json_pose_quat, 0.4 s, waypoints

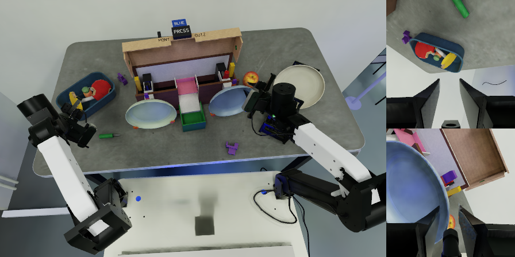R 341 -190 198, 86 35 -37, 49 -40 77, 26. L 234 425 217, 64 26 -73, -69 62 -38, 30. Camera -150 31 819, 47 -1 -88, -5 -100 -1
{"right": {"position": [0.341, -0.190, 0.198], "rotation": [0.164, 0.641, 0.522, 0.538], "gripper": 0.026}, "left": {"position": [0.234, 0.425, 0.217], "rotation": [0.368, -0.436, 0.821, -0.039], "gripper": 0.030}}

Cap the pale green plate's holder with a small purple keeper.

{"right": {"position": [0.300, -0.208, 0.215], "rotation": [0.160, 0.646, 0.525, 0.531], "gripper": 0.032}, "left": {"position": [0.259, 0.428, 0.216], "rotation": [0.353, -0.528, 0.770, -0.061]}}
